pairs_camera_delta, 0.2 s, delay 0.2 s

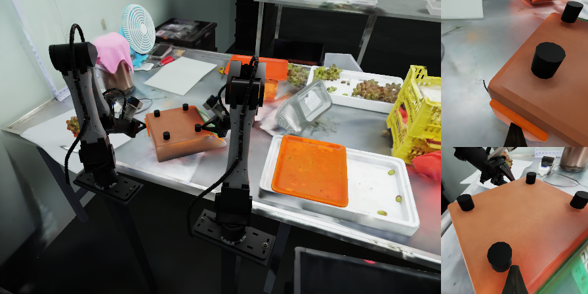R -61 -76 1044, -90 15 40, 23 -62 75, 0. L -312 -86 1119, 56 -6 83, 78 37 -50, 0. Camera 731, 0 -75 -66

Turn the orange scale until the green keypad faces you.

R: position x=-25 y=+15 z=-20 rotation rx=-4.8 ry=-3.6 rz=-1.8 | L: position x=+27 y=-26 z=-6 rotation rx=+6.9 ry=+7.0 rz=+2.7
